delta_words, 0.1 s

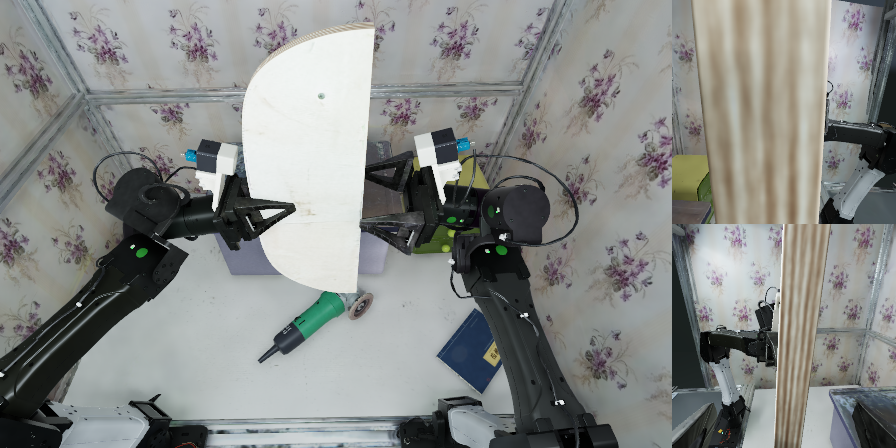R 45 353 350, -99 -12 3, 3 0 100, 96. L -71 369 354, 98 -19 2, 0 -7 -100, 21. Camera 887, 0 76 65, 100 0 0

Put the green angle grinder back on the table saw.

R left 2 down 36 away 38 tipnear 6 cw 1 tipleft 1 open 1 L left 67 up 37 near 6 tipaway 9 ccw 9 tipright 5 close 21
